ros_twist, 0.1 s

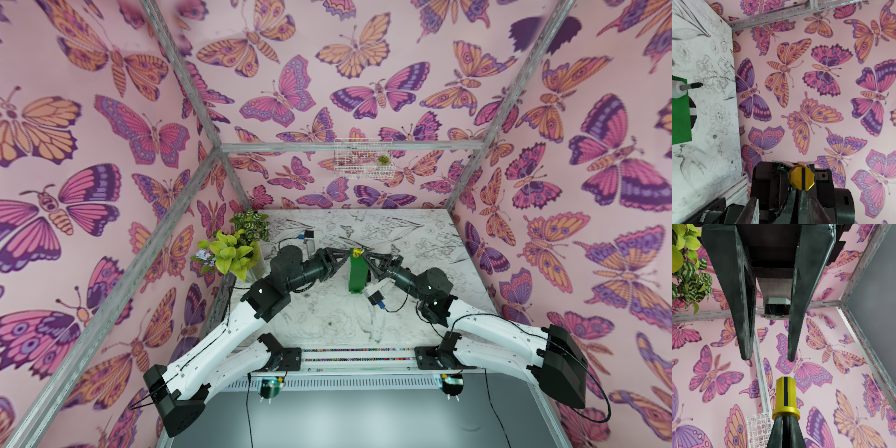R 213 -12 357, 48 84 27, -13 -23 96, 6. L 212 49 359, 50 -85 -16, -10 -25 96, 28. Camera -114 77 889, 65 0 -76, -1 -100 0

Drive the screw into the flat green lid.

right_twist: {linear: {x: 0.000, y: 0.000, z: 0.000}, angular: {x: 0.00, y: 0.00, z: 0.00}}
right_gripper: {position: 0.000}
left_twist: {linear: {x: 0.032, y: -0.044, z: -0.013}, angular: {x: 0.05, y: 0.04, z: -0.04}}
left_gripper: {position: 0.028}
